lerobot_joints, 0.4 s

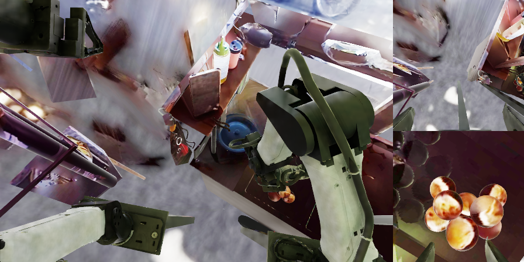R joints 30 143 44 1 21 111, 217 -171 76, 6 -38 -93, -98 -19 2, 52. L joints 13 78 98 -85 7 11, 274 273 582, 45 -2 -89, 1 -100 3, 92. Camera 61 4 829, 36 15 -92, 17 -98 -9
{"right_j1.pos": 30.0, "right_j2.pos": 143.2, "right_j3.pos": 43.5, "right_j4.pos": 0.7, "right_j5.pos": 21.2, "right_j6.pos": 110.8, "right_grip.pos": 56, "left_j1.pos": 12.7, "left_j2.pos": 77.8, "left_j3.pos": 98.5, "left_j4.pos": -85.4, "left_j5.pos": 7.3, "left_j6.pos": 10.7, "left_grip.pos": 100}

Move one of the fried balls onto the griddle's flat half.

{"right_j1.pos": 30.0, "right_j2.pos": 149.5, "right_j3.pos": 46.5, "right_j4.pos": 3.7, "right_j5.pos": 21.2, "right_j6.pos": 110.6, "right_grip.pos": 55, "left_j1.pos": 12.7, "left_j2.pos": 77.8, "left_j3.pos": 98.5, "left_j4.pos": -85.4, "left_j5.pos": 7.3, "left_j6.pos": 10.6, "left_grip.pos": 100}
